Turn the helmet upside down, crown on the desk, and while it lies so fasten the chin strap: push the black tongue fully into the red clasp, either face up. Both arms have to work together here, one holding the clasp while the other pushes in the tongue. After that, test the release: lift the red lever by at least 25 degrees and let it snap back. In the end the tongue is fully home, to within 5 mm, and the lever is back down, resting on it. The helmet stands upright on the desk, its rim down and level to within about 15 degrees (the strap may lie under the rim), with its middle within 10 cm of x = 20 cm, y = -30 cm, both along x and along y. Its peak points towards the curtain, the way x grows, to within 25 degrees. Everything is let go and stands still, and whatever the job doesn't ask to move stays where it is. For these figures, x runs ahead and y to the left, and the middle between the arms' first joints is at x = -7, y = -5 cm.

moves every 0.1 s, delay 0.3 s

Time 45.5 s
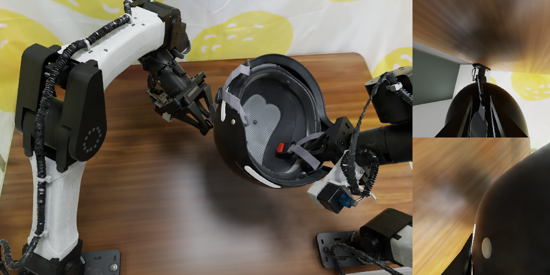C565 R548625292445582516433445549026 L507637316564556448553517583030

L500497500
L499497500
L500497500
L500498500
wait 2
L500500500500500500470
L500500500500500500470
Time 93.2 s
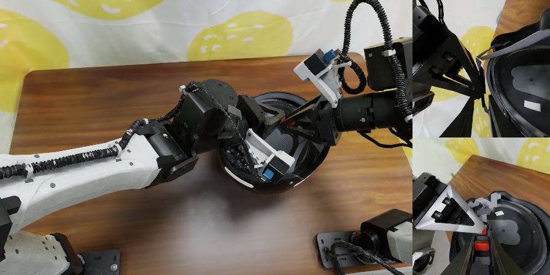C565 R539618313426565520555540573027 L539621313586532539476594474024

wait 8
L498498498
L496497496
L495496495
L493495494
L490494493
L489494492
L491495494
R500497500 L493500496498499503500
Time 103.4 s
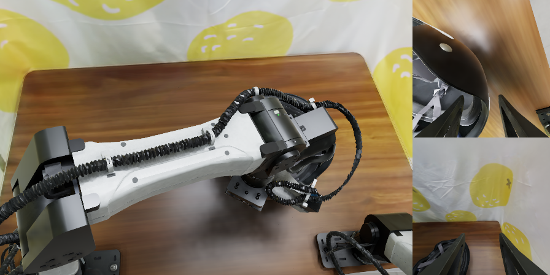C565 R585560318492526596600500508057 L526641285509599504453508412058

L501517503504500504500
L500513503504500503500
L500511503503499502500
L500510502503499502500
L500510502503500502500
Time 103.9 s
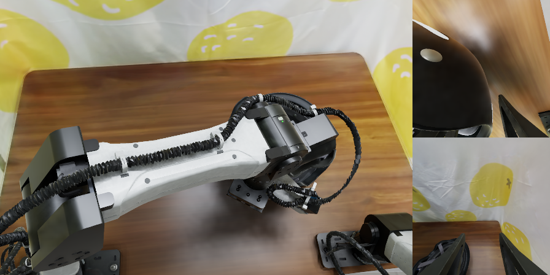C565 R585560318492527596600500508057 L527645286507600505453508412058

L500509502503500502500
L500509502503500502500
L500508501
L500506501
L500503501
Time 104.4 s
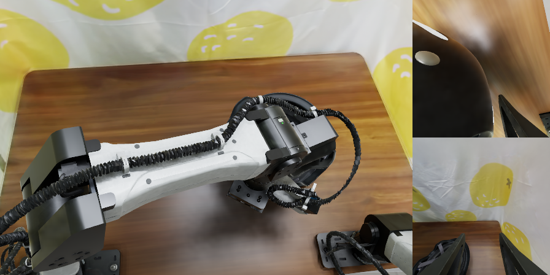C565 R585560318492527596600500508057 L527646286507600506453509412058

hold
hold
hold
L499500500499500501460
L499500500499500501460
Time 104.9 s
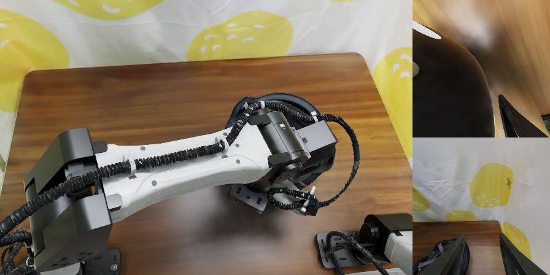C565 R585560318492527596600500508057 L527647286506599508453510412058

L500499500499500500462
L501499501500500500476
L500499501500500500477
L500499501500500500477
hold
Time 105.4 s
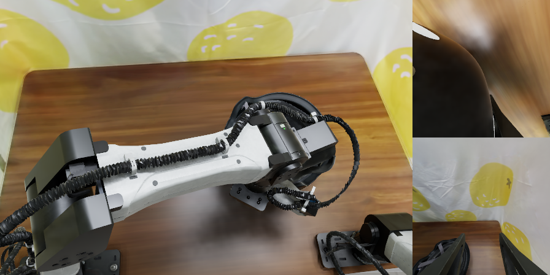C565 R585560318492527596600500508057 L527648286506600508453510412024

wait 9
R501499503499501501513 L505496502502498497490
R501498506498502501513 L509494504504495494490
R502495513495503503525 L519488508508490486490
R504495518492505504519 L529482512512484479490
R507495522489508505516 L539474517515480471490
R508498523488509506507 L547464521518478465490
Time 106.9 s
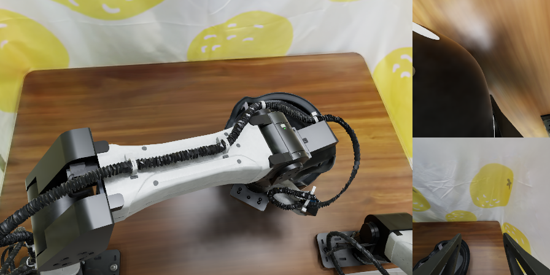C565 R584559319492528596600500509073 L527648286506600508454510412024

R510501523487511507500 L553456526519476460490
R510503521487511507500 L558450530520475456490
R511504520487512507500 L561447532520474453490
R511506520487513507500 L563444534520473450490
R512509520486513506500 L563441535518473448490
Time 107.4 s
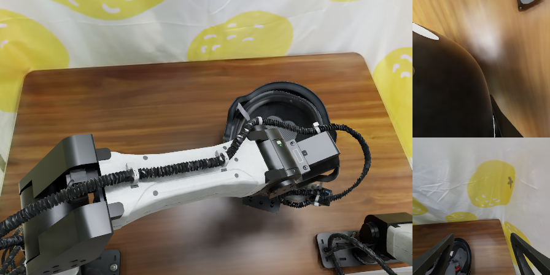C565 R585555331495539592600505504093 L536650288520596520478524406024

R512511519486513506500 L564438537518474446490
R512512517487513505500 L563435538516474445490
R513515517487514505500 L561436539515475445490
R513519517487514504500 L557438538513476445490
R513521518487514504500 L552439535512477445490
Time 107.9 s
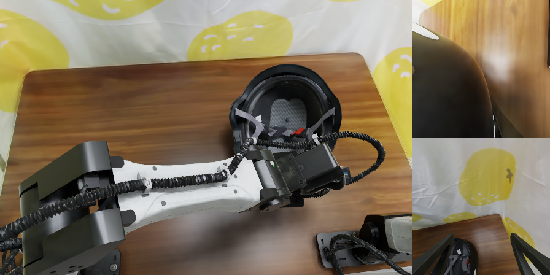C565 R586555343500552585599511493093 L551650295544581539516536408024

R513524518487514504500 L547434534510478444490
R513525518487514503500 L544425533510479443490
R513528517487515503500 L540415532509480441490
R513529516488515502500 L536406532509481439490
R514532515488515502500 L532398531508483438490
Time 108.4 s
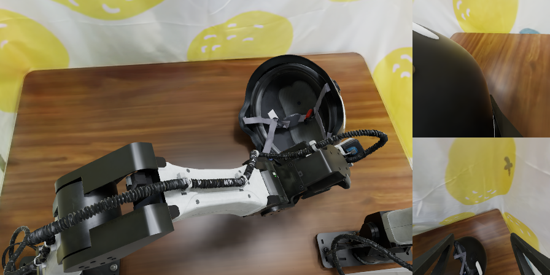C565 R588560353506564577597514480093 L567648305561557556552525418024

R514533515488515501500 L528392530508485437490
R513534515489514501500 L521388529507486436490
R513535516489514500500 L515386528507487436490
R514537515489514500500 L507385526507489435490
R514539515489515500500 L500386526506490435490
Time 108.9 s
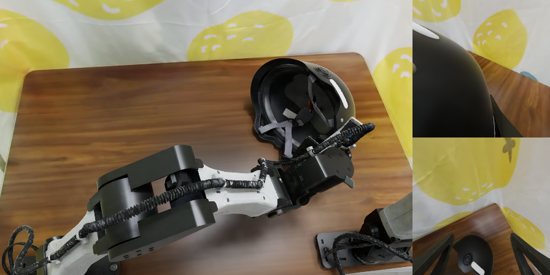C565 R590571362513574566594513468093 L579642313568529568571496430024

R514541514489515499500 L492391526506491435490
R515542513490515499500 L486396524506492435490
R515544512490515498500 L480405521506494436490
R515548513489515498500 L477414518505497436490
R515550515490514497500 L474427515505499439490
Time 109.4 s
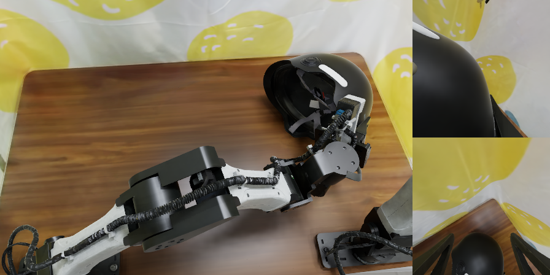C565 R591584370519581556589510456093 L586628322565497576568457440024

R514551515490514497500 L473438513505501441490
R514543511492512497500 L473446508506501449490
R513533508494511497500 L475452504505502457490
R512522503496509497500 L478458499505503468490
R512515501497508497500 L482461496506504475490
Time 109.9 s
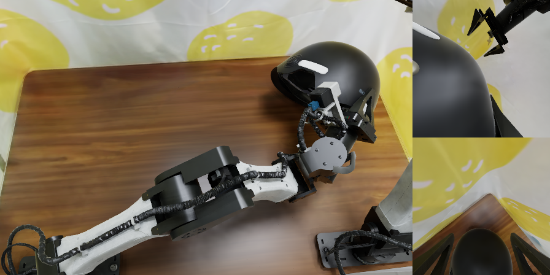C565 R593599376524587543584503446093 L584619331549469581541426447024

R512513499497507497500 L486462494506504480490
R511514499497506497500 L488464494506504482490
R511514499497505497500 L489464493507503484490
R510514498496505497500 L489465493507503484490
R508510498497504497500 L490466493507503486490
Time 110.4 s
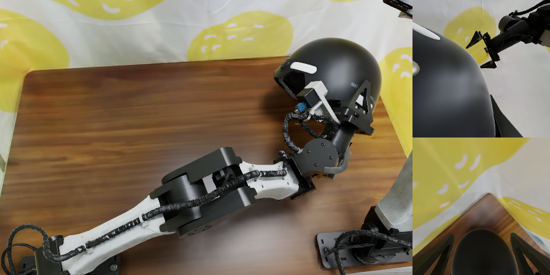C565 R594602378526587542582503443093 L581616333541461582527419448024

R506506498498503498500 L490467493507502488490
R505504498 L491468494507502490490
R503503498 L492471494507501491490
R502501499 L494475495506501493490
R502501499 L495480496505501496490
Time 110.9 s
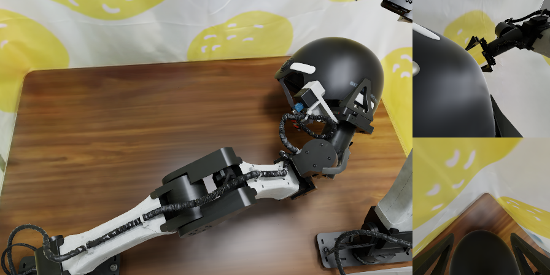C565 R595605377530587539580499440093 L580614333539458582520417448024

R501501499 L498488497503501499490
L499494499
L500496500
L500497500
L500497500
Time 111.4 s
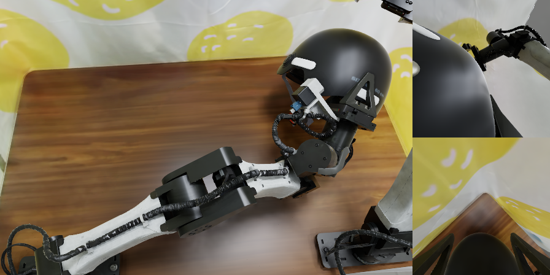C565 R596606378530587538579499439093 L579608332537451579512418444024

L500497499
L500497500
L500497500
L500496500
L500496500
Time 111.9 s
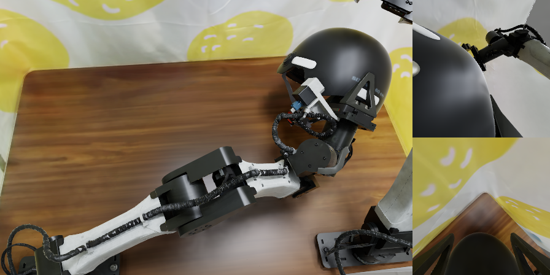C565 R596606377530588537579498439093 L579609332537451579513419443024

L500498500
hold
L501503500
L502505500
L501504500
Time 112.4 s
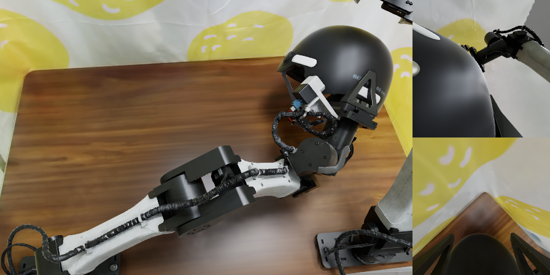C565 R596606377530588537579498439093 L578607332537450579513419443024

L501502500
hold
hold
hold
hold
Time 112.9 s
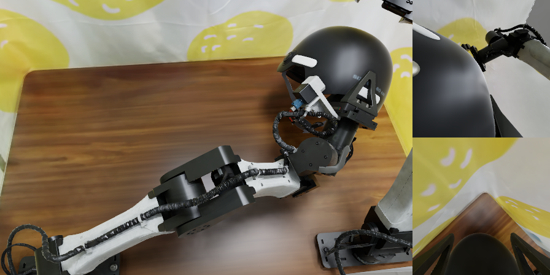C565 R596606377530588538579498439093 L579607332537451579514419443024

hold
hold
hold
hold
hold
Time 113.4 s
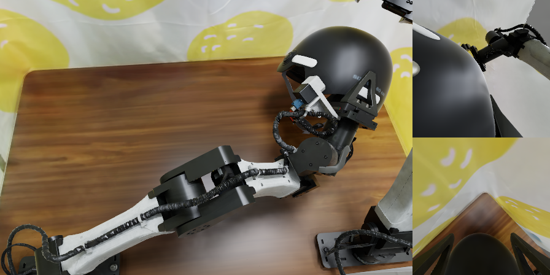C565 R596606377530588538579498439093 L579607332537451579514419443024

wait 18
R500509500498500502500 L500503501
R500517501496500503500 L500506501
R501532501493500506500 L501511501499500501490
R502546501489500507500 L501516501
R501548501489500507500 L501518502
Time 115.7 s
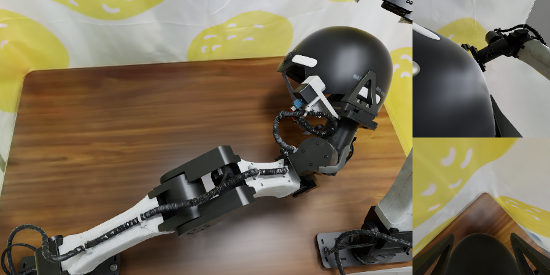C565 R596606377530588537580499439093 L579607332537451579514419443024

R500549503489500508500 L502523502498499502490
R498547502490499509500 L502527502498499503490
R498542502491499508500 L502529502498499503490
R498539499492499507500 L501531503498499503490
R497534498493499506500 L501529503498499502490
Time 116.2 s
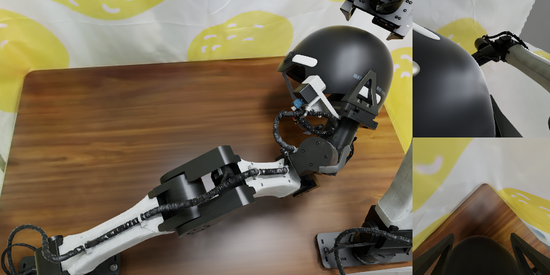C565 R597620378523594526579498439093 L579607332537451579514419443024

R496530497493499506500 L500527502
R497523498495499505500 L499523501
R498521497495499504500 L498521501
R498519495496499503500 L498519501
R498518494496499503500 L498520501
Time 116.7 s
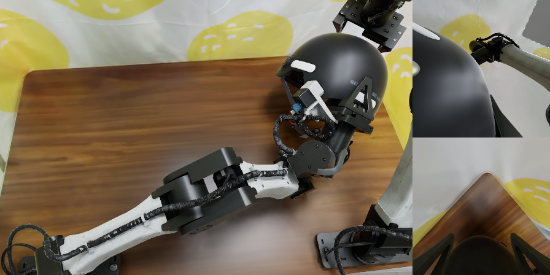C565 R597632378516597518579498438093 L580612332539453579516419444024

R497519494495499503500 L498521501
R498515495496499502500 L497520501
R498516495496499502500 L497520501
R499517494496499502500 L497520501
R499517494496499502500 L497519501
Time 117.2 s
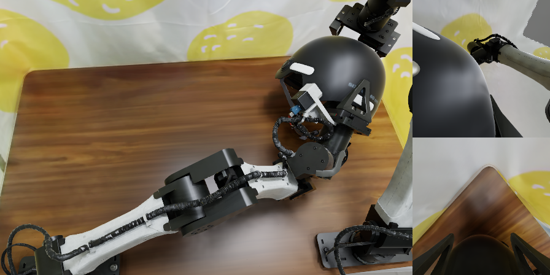C565 R596636377513598515579499438093 L580614332539453579516419444024

R499514495496499502500 L498519501
R500511496497499501500 L498518501
R500510496497499501500 L498517501
R500509495497499501500 L498517501
R500509495497499501500 L498516502
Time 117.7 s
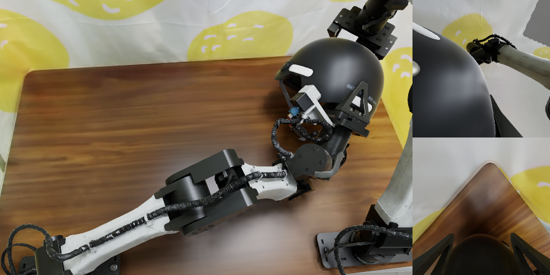C565 R595638377511598513579499438093 L580615332539453579516419444024

R501508496 L499513502
R501505497 L501512502498499503490
R500503499 L502511503497499503490
R500502499 L502511503497499503490
R499501499 L502511503497499503490
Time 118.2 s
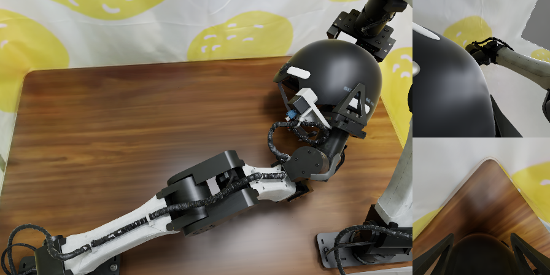C565 R596640376510599512579499439093 L579616332537451579514419443024

L502511503497499503490
L502511502497499503490
L502510503498499503490
L502510503498499503490
L501510503498499503490
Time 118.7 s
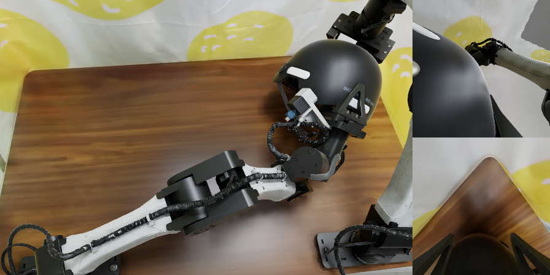C565 R596641376510599511579498439093 L578616332537451579513419443024

L502510502498500503490
L502510502498500503490
L502510502498500503490
L502510502498500503490
L502510502498500503490
L502509501498500503490
L501509501498500503490
L501508501498500503490
L501508501498500503490
L501509499498500503538
L501509497498500502538
L501508492499500501531
L499497487
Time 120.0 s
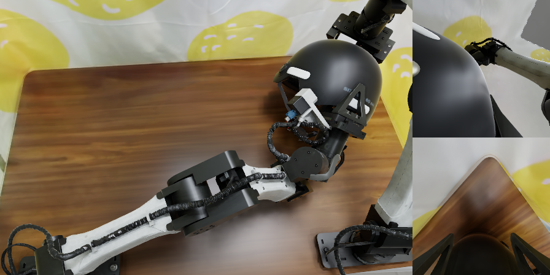C565 R596641376510599511579499439093 L579617332537451579514419443027

L497494489502500497500
L496493489502500497500
L495492489502500497500
L494491489501500497500
L496490490
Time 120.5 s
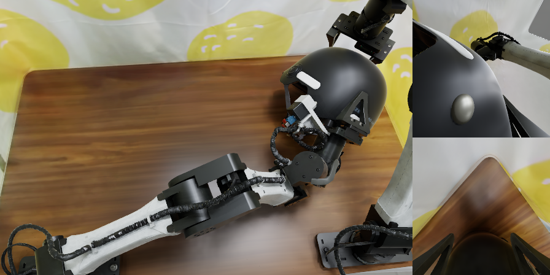C565 R596641376510599511579499439093 L579623331539457581519417447061

L498489489
L500489489500500500500
L500488489
L501487491
L501485494
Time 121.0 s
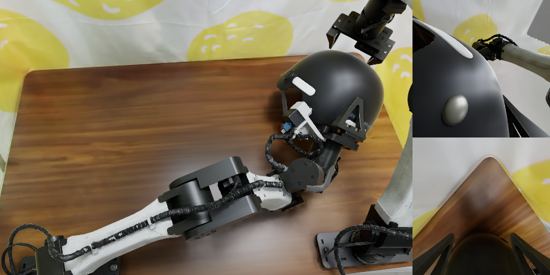C565 R596641376510599511579499439093 L578625328538456581517417447062

L502483495
L501482496
L501482496
L501482496
L501482497
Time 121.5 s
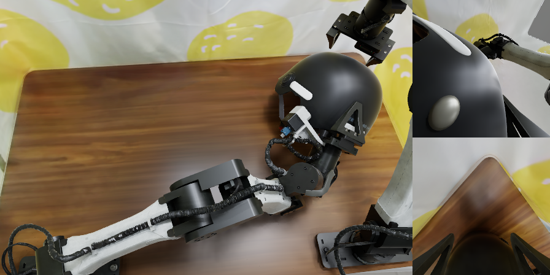C565 R596641376510599511579499439093 L577626327538457582517416448062

L500483497
L499484497502500497500
L498484497502500496500
L498484497502501495500
L497485498502501495500
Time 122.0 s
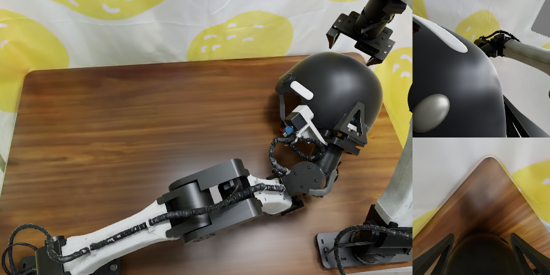C565 R596641376510599511579499439093 L578626327539460583521417449062

L497488498502501496500
L497492499501500496500
L498495499501500497500
L498497499
L499498500
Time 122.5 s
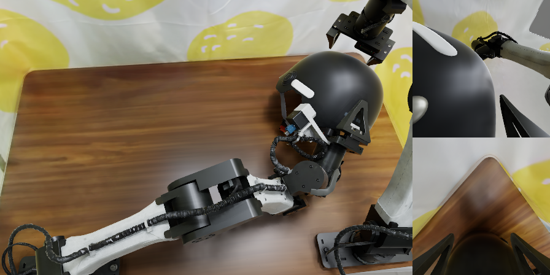C565 R596641376510599511579499439093 L578623326539459582520417449062

hold
hold
hold
hold
L501502498499500501505
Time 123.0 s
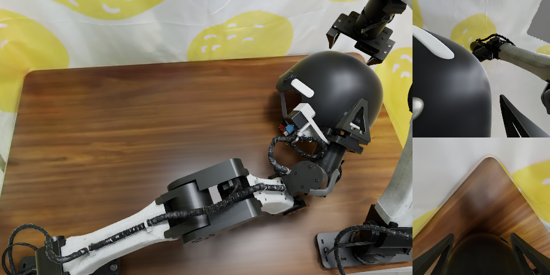C565 R596641376510599511579499439093 L578622326538457582518417448062

L501503496497500503505
L500506491493499506516
L499509486488498509514
L499515483484497511518
L498521481482496512512
L495530482481495512509
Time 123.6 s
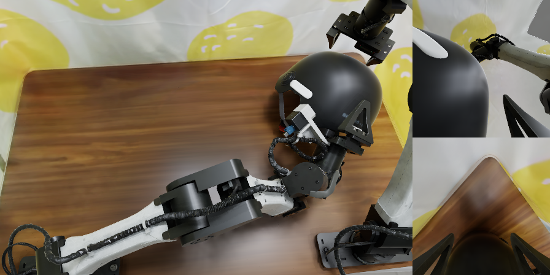C565 R596641376510599511579499439093 L577622324539459583520416450076

L491538483480495512500
L488542484479494510500
L485541484479494507500
L485540486480493504500
L484540487481493503500
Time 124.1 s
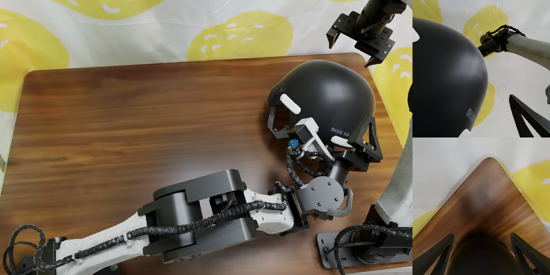C565 R596641376510599511579499439093 L576627316540481590532411467093

L487541489483493503500
L488542490484494503500
L489532493489495502500
L489528494489495502500
L489526495490495503500
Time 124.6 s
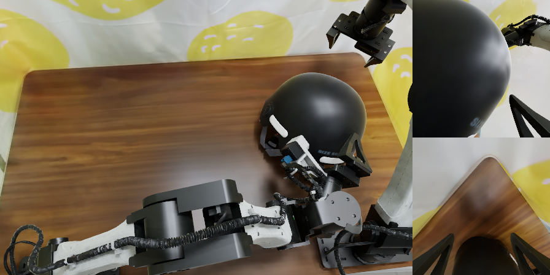C565 R596641376510599511579499439093 L574640310538502593537408487093

L488528496490494504500
L488526498493494505500
L489525498493495506500
L489522499494495506500
L489521500494495506500
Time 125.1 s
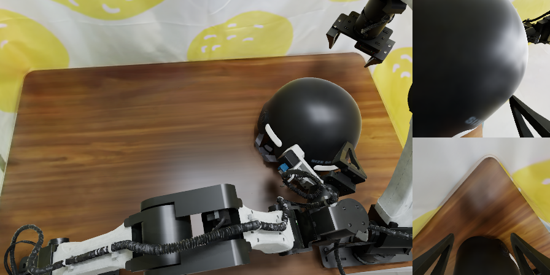C565 R596641376510599511579499439093 L574646307537513592537407498093

L490518501494495506500
L491515501495495505500
L491513501495496504500
L492512501495496504500
L492510501496496504500
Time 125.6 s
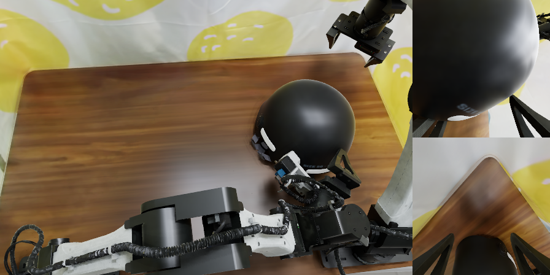C565 R596641376510599511579499439093 L572652306536521591540408505094

L493508502497496504500
L492507503498496503500
L492506503498496503500
L492505504499496503500
L493504504499496502500
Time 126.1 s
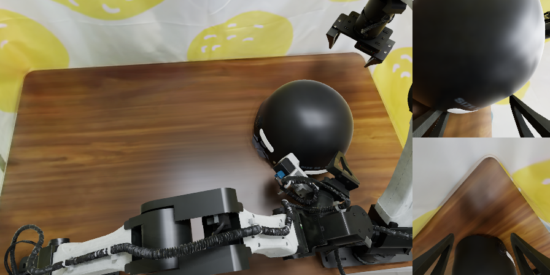C565 R596641376510599511579499439093 L572654305535525590541409509094

L493504504500497502500
L494503503500497502500
L495503502500498502500
L495503501
L496502501
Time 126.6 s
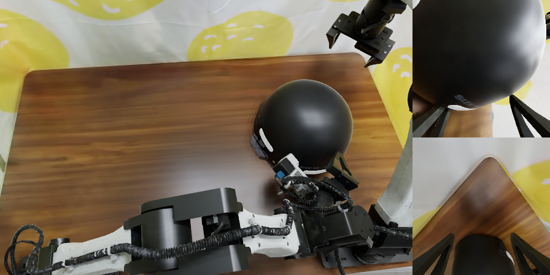C565 R596641376510599511579499439093 L572655305534527590542410511094

L497502501
L497502501
L498502501
L498502501
L499502501
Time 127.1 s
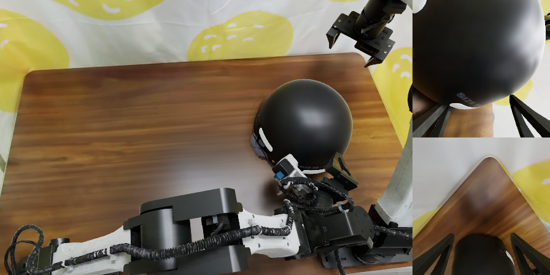C565 R596641376510599511579499439093 L571655304533527590542410512094

L499502500
L499502500
L499502500
L499502500
L499502500
L499502500
L499502500
L499502500
L499502500
R501498501 L498502498
R501497501501500499500 L497502495
R501493502 L495501489499500501500
R502490503503500498500 L494501483
R503483504504500497500 L492498478497500503500
R504477505506500496500 L493495471495502504500
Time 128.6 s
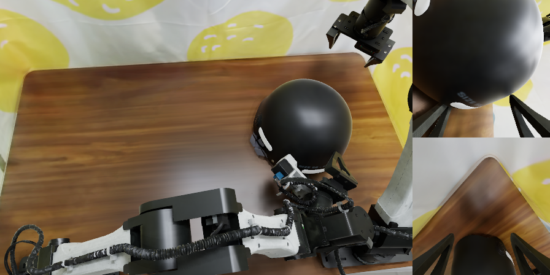C565 R596641376510599511579499439093 L571655304532527591543410512094

R505463506509500493500 L494485463493505507500
R504451505512500491500 L494474460493507508500
R502437503515500489500 L494463460493509510500
R500430499516500488500 L494458462493510511500
R501439497514501489500 L496466468493510510500
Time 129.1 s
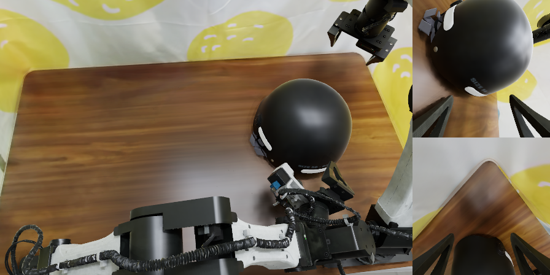C565 R596638377512598513579498439093 L566654297530532590550415514094

R502451496511502491500 L499473473493510508500
R504470496506503493500 L504485481494507504500
R504483497503503495500 L507491486495506501500
R503488497502502496500 L510493489496505499500
R502489498502502497500 L511493489496505497500
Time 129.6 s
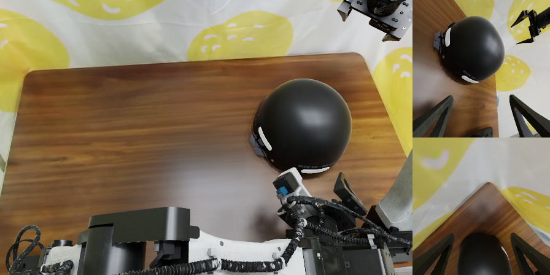C565 R595619377521593530581501441093 L562641288531539586562423513094

R502489498502502498500 L512492489496504496500
R501489498502502498500 L512491489496504496500
R501489499502501498500 L511491491497504496500
R500491500 L508493494498502496500
R500494500 L504496498499501497500
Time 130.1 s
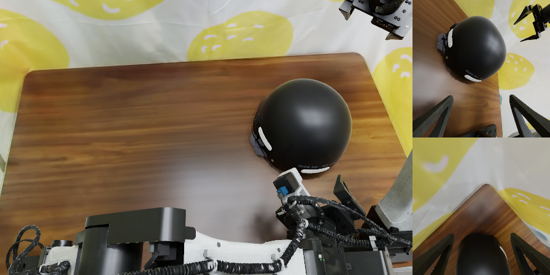C565 R596618377524592530580499440093 L562641286531542585565425513094

R501497499 L502496500
L502496500
L501496500
L501497500
R500502500 L501498501
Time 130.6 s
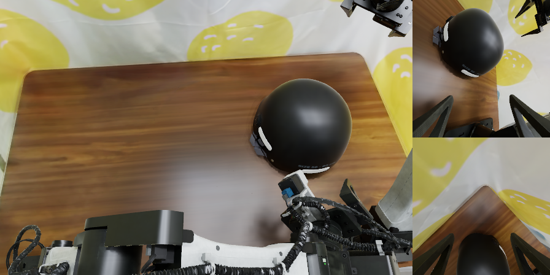C565 R596615376526592531579498439094 L564640284534544583564424513094

R500503500
R500502500
R500502500
R500502500
R500502500
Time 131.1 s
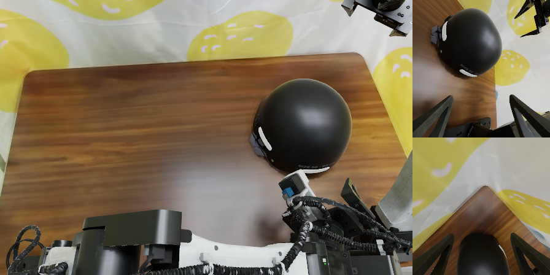C565 R596615376526591531579498439094 L564639284535543583563423513094

R500502500
R500502500
R500502500
R500502500
R500502500 L499502500
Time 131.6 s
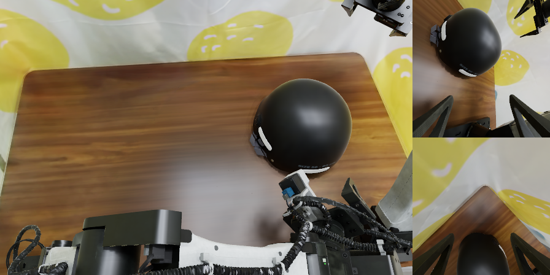C565 R596615376526591531579498439094 L564638284536543583562423513094

R500502500
R500502500
R500502500
R500502500
R500502500
